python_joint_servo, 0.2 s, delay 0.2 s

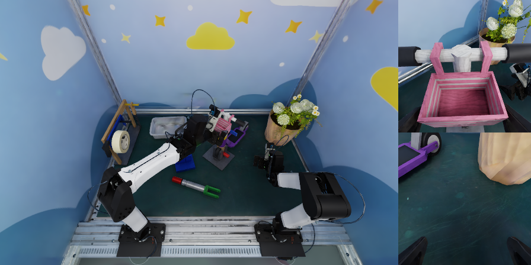R joints 0 87 24 28 9 1, 367 -328 57, 81 -15 -56, -13 -99 7, 93. L joints -43 91 80 -10 -1 -1, 370 -32 308, 71 -61 -36, -65 -76 0, 94. Camera -142 54 870, 65 0 -76, 0 -100 0
right.servo_j([0.005, 1.518, 0.419, 0.484, 0.152, 0.018])
right.gripper.move(0.093)
left.servo_j([-0.745, 1.588, 1.388, -0.179, -0.025, -0.025])
left.gripper.move(0.094)

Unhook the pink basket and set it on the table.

left.servo_j([-0.746, 1.621, 1.395, -0.141, -0.026, -0.026])
